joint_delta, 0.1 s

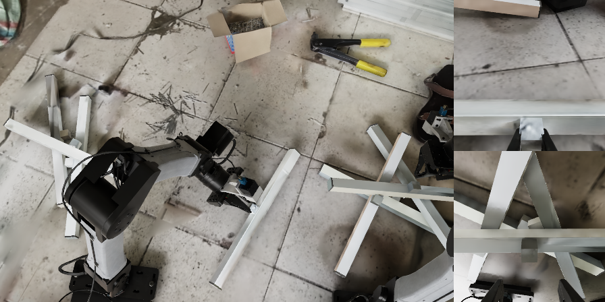R joints -17 106 93 -87 -2 -21, 294 -382 145, -16 10 -98, 6 -99 -11, 48. L joints -32 110 55 -26 57 77, 203 8 46, -37 -76 -54, -91 42 3, 17. Camera -21 38 921, 38 4 -92, 11 -99 0

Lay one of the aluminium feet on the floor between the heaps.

R500500500500500500499 L502501503504544512483
